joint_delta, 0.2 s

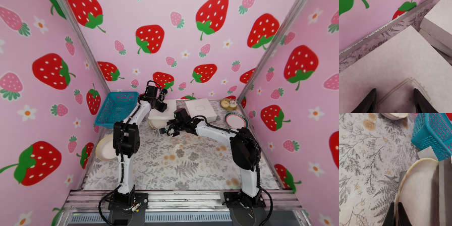R joints 42 120 90 -14 -23 -67, 370 116 116, 22 74 -64, 80 23 55, 7. L joints -14 127 114 -37 15 19, 556 133 146, 54 -39 -75, -60 -80 -2, 54. Camera -51 89 798, 64 -1 -77, -1 -100 0

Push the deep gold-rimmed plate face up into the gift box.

R499501500495495498493 L500508502489499501501
